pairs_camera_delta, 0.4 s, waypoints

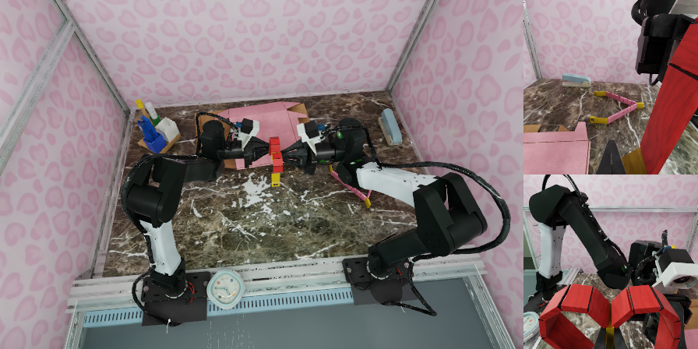R 48 -49 743, -100 8 -2, -8 -85 52, 5. L 33 -81 845, 100 -5 4, 6 81 -59, 0. Camera 869, -3 -52 -85

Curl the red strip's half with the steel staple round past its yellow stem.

R: position x=+0 y=+0 z=+0 grip=-5 | L: position x=+2 y=+40 z=-53 rotation rx=+6.4 ry=+1.9 rz=-1.7 grip=+1
